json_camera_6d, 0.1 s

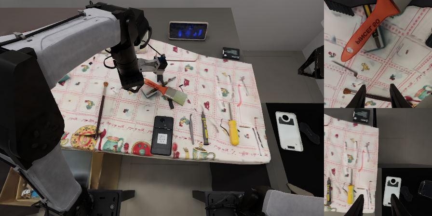R 371 -93 403, 1 2 100, 100 1 -1, 41. L -96 -75 555, 0 42 91, 31 86 -39, 37. Camera 551, -1 -43 -90
{"right": {"position": [0.371, -0.093, 0.403], "rotation": [0.014, -1.000, 0.020, 1.000, 0.014, -0.011], "gripper": 0.041}, "left": {"position": [-0.096, -0.075, 0.555], "rotation": [0.950, -0.282, 0.134, 0.312, 0.864, -0.394], "gripper": 0.037}}

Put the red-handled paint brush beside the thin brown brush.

{"right": {"position": [0.370, -0.093, 0.403], "rotation": [0.014, -1.000, 0.020, 1.000, 0.014, -0.010], "gripper": 0.042}, "left": {"position": [-0.071, -0.083, 0.562], "rotation": [0.998, -0.028, 0.048, 0.046, 0.898, -0.437], "gripper": 0.038}}
